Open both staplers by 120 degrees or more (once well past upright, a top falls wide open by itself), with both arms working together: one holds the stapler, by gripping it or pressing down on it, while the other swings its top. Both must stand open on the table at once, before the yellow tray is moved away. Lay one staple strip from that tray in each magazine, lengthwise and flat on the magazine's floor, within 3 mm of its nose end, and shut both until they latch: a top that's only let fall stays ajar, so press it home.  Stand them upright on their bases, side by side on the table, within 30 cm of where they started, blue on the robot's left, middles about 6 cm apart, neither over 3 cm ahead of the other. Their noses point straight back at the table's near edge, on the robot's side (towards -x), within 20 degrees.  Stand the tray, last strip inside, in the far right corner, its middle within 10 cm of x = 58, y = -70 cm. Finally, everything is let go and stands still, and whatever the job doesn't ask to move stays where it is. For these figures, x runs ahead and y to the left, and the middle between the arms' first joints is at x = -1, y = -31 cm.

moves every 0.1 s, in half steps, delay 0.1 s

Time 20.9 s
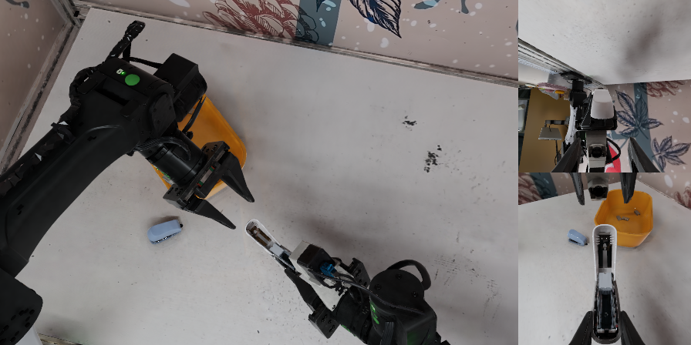C569 R513657272436552557567502574027 L494642289565561455557500582045

R520522524505570503490 L449512499549520528500
R522524526505572503490 L449516493552526523500
R527532527502574502490 L449522493554532521500
R530538522502574502490 L452526496554536521500
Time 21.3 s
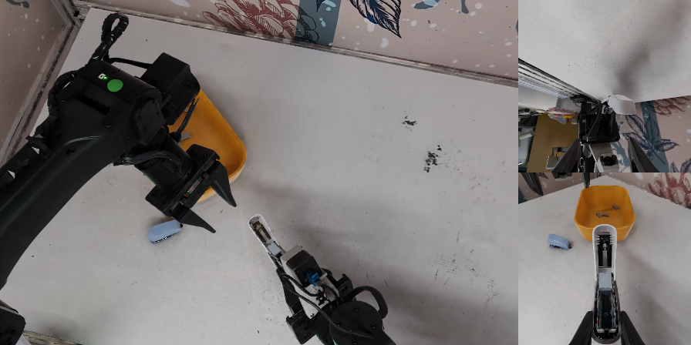C569 R511661272452552571583502555027 L486644287553576462563495577045

R533536521502574502490 L455528502555538518500
R533532519504574501490 L454528504555540518500
R533524519506576501490 L454526504555540518500
R527514521509574502490 L457522508553544519500
